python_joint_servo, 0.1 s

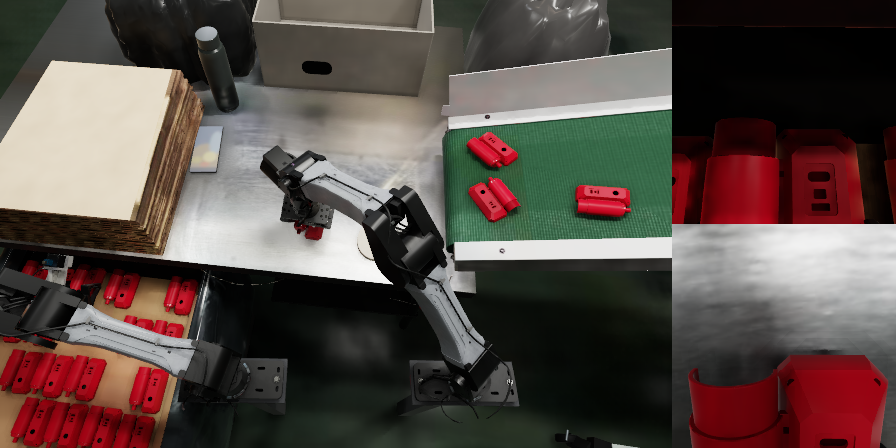R joints 45 136 112 -60 8 54, 360 91 34, 17 -3 -99, -17 -99 0, 70. L joints 76 155 103 -31 44 78, 234 668 -103, 69 -9 -72, -10 -99 2, 69. Camera -106 30 889, 47 0 -88, 1 -100 1
right.servo_j([0.780, 2.371, 1.954, -1.053, 0.144, 0.939])
right.gripper.move(0.070)
left.servo_j([1.319, 2.700, 1.799, -0.543, 0.768, 1.357])
left.gripper.move(0.069)

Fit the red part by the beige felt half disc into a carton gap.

right.servo_j([0.780, 2.383, 1.907, -1.011, 0.144, 0.937])
right.gripper.move(0.056)
left.servo_j([1.312, 2.724, 1.800, -0.523, 0.760, 1.353])
left.gripper.move(0.056)
